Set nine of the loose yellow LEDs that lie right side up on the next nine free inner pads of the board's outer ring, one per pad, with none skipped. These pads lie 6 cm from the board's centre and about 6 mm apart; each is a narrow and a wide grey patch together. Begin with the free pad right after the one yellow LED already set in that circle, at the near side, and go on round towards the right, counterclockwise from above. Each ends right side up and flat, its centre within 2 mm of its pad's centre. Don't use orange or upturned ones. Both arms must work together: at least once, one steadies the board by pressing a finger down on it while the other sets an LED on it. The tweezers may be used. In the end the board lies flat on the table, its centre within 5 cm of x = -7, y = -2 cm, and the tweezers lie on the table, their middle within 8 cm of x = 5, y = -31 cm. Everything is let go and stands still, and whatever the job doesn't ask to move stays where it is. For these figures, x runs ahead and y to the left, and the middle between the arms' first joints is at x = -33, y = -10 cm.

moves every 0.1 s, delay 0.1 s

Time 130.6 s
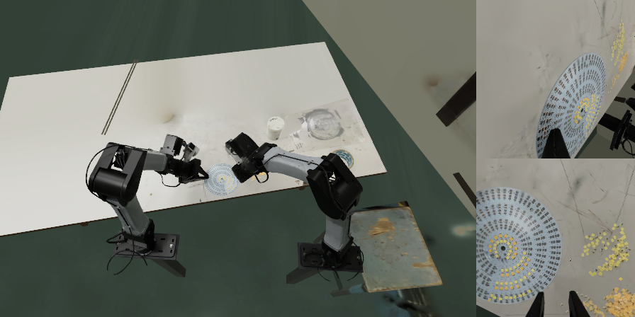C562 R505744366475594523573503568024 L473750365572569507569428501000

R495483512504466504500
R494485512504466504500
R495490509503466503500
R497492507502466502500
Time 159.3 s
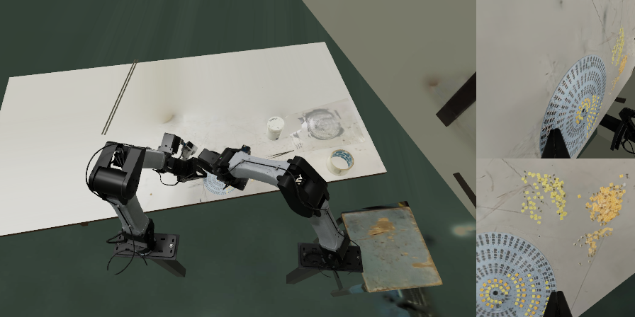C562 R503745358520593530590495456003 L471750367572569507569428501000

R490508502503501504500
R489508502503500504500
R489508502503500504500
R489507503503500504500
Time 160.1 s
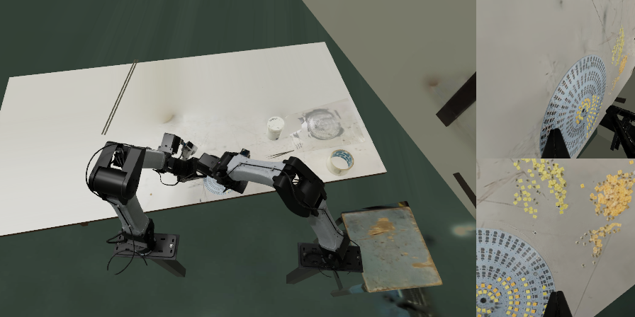C562 R502750358521593530589495456003 L471750367572569507569428501000

R491498503503500504500
R490498503503500504500
R492498503503500504500
R494498502502500503500
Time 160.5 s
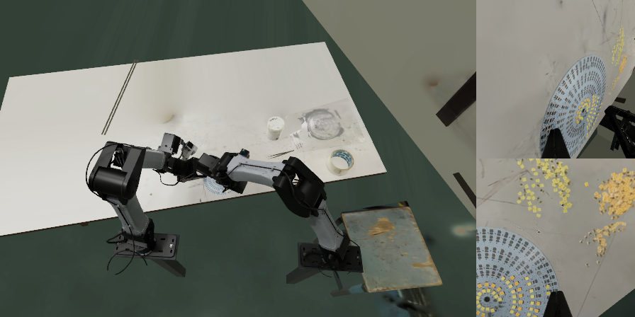C562 R501750358518593531590497456003 L471750367572569507569428501000

R497498502
R498497502
R499497501
R500497501
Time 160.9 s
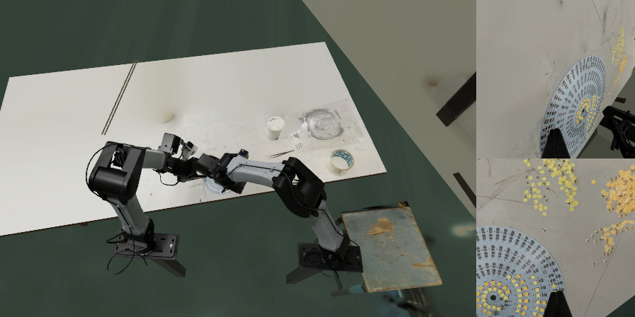C562 R500750358517593532590499455003 L471750367572569507569428501000

R500497501
R500497501
R500497501
R500497501
R500497501
R500497501
R500497501
R500497500
R499499500
R499500499
R499502499
R498503499
R498504499
R499505499
R499505499
R499506499
R500506498
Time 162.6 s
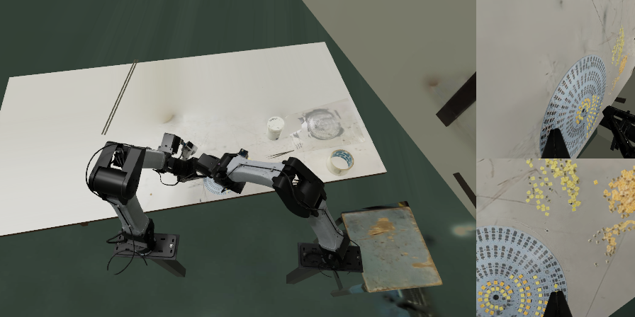C562 R500750358517593533590500455003 L471750367572569507569428501000

R500506498
R501506498
R501505498
R501505498
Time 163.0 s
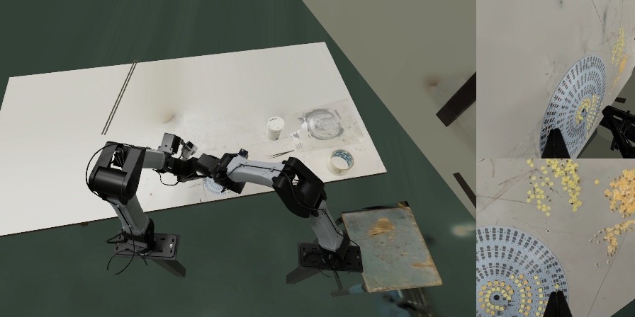C562 R500750358516593533590500455003 L471750367572569507569428501000

R500504498
R500503499
R500503499
R500503499
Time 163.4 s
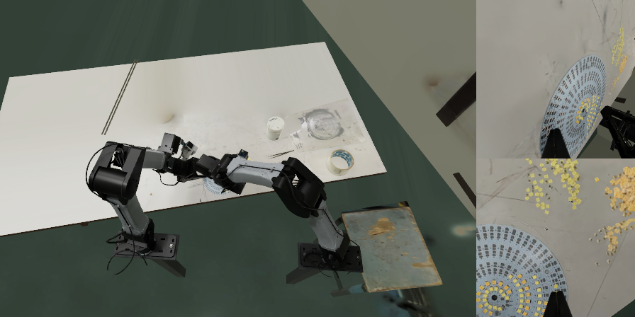C562 R499751358516593533590500455003 L471750367572569507569428501000

R501503500
R501503500
R501503500
R501503500
R501502500
R501502500
R501502500
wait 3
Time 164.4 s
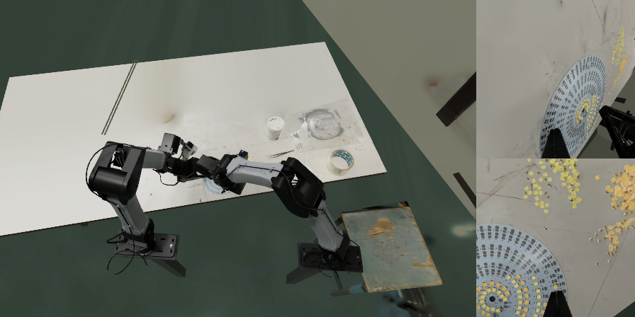C562 R500751358517593532590499455003 L471750367572569507569428501000

hold
R500499500500500500523
R500498500500500500523
R497485502502500503514
R494472504504500506500
R492464505506500509500
